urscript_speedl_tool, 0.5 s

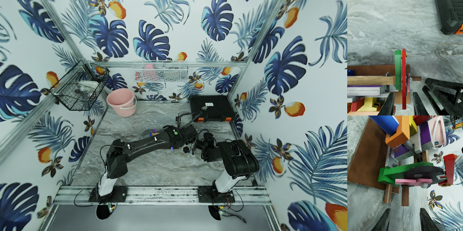R 86 740 386, -77 32 55, -2 -88 48, 41. L 27 652 377, -2 74 67, 100 1 2, 26. Camera 808, 0 78 63, 100 0 0

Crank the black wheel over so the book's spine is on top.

speedl(in_tool([0.000, -0.001, 0.000, 0.00, 0.00, 0.00]), a=5) # right
rq_move(144) # right
speedl(in_tool([0.001, 0.000, 0.000, 0.00, 0.00, 0.00]), a=5) # left
rq_move(184) # left
